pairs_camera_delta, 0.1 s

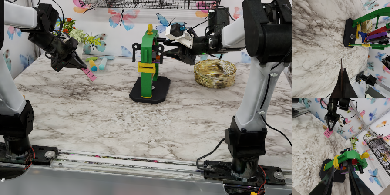R 65 -155 1097, -88 2 47, 16 -93 33, 33. L -210 -102 1146, 63 48 61, 75 -58 -32, 1. Camera 617, 0 -88 -48

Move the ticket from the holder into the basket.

R: position x=+0 y=+5 z=-15 rotation rx=+12.0 ry=-2.9 rz=-2.1 grip=-4 | L: position x=+46 y=-3 z=-8 rotation rx=-2.6 ry=+4.7 rz=-8.4 grip=-1
